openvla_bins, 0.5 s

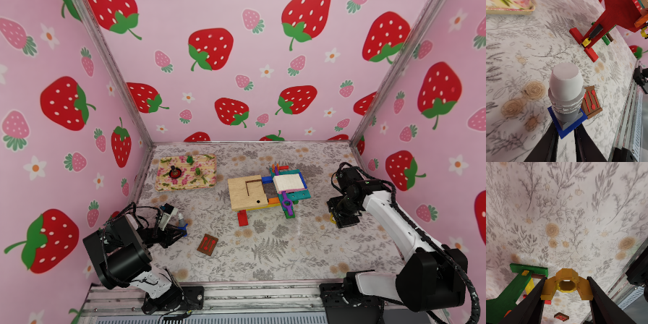R 348 213 811, -2 55 83, 21 82 -54, 57. L -242 277 850, 72 11 68, 67 12 -73, 21. Camera 893, 0 -63 -78

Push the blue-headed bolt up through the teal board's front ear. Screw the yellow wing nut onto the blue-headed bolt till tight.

126 122 110 130 89 69 44 132 124 132 58 119 138 0
